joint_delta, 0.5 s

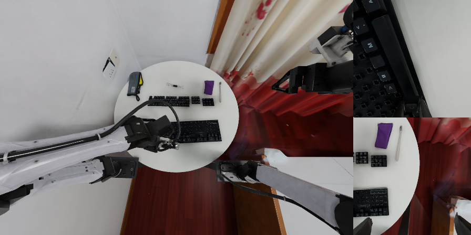R joints -13 78 98 -85 -6 -12, 273 -352 315, 46 2 -89, 2 -100 -1, 92. L joints -58 86 47 -47 0 46, 135 99 48, 5 -7 -100, -97 23 -7, 16. Camera 54 -3 573, 38 2 -92, 3 -100 -1

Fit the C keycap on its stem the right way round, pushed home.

L549534551481498452493
